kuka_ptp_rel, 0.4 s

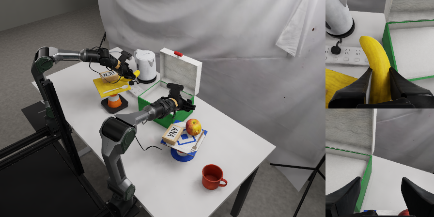R joints -3 89 -59 24 4 -31, 449 -180 248, 85 25 -47, 32 -94 9, 64. L joints -22 93 -72 19 40 -38, 407 171 222, 62 -4 -78, 4 -100 8, 25. Camera -230 -798 1037, 49 55 -68, 75 -67 0

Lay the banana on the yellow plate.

R: PTP_REL {A1 3.40, A2 6.10, A3 -6.10, A4 4.09, A5 -7.96, A6 -3.08}
R: GRIP(63.6)
L: PTP_REL {A1 4.02, A2 -8.78, A3 10.78, A4 -4.69, A5 -4.43, A6 11.27}
L: GRIP(14.1)
